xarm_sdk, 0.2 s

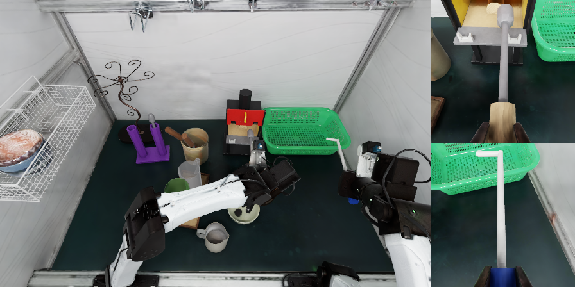R 243 -362 260, 72 -18 -67, -24 -97 0, 22. L 321 -103 198, 82 -3 -57, -4 -100 -1, 22. Camera -78 14 792, 65 1 -76, 1 -100 -1
right.set_servo_cartesian([243.1, -362.1, 260.2, 179.7, -48.0, -13.8])
right.set_gripper_position(198)
left.set_servo_cartesian([320.9, -102.9, 197.6, -179.0, -55.0, -3.1])
left.set_gripper_position(197)

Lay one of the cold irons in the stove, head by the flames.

right.set_servo_cartesian([243.1, -362.1, 260.2, 179.6, -48.1, -13.7])
right.set_gripper_position(0)
left.set_servo_cartesian([353.3, -113.6, 198.0, -180.4, -54.1, -4.5])
left.set_gripper_position(0)
